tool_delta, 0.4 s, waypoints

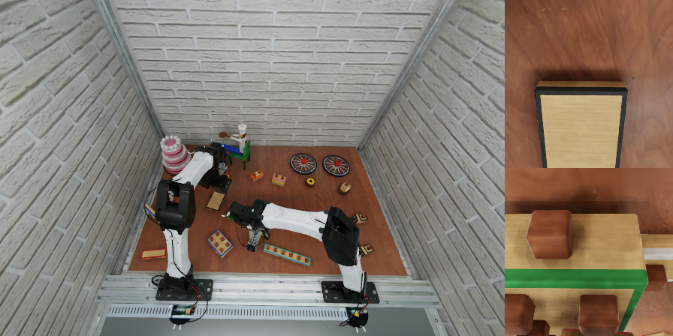R 50 815 364, 18 87 46, -95 2 32, 39. L -151 805 506, 0 100 1, 95 0 -30, 85. Camera 889, 1 79 62, 100 -1 0

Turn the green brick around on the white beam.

R503505454495498517499 L502496554500499503501
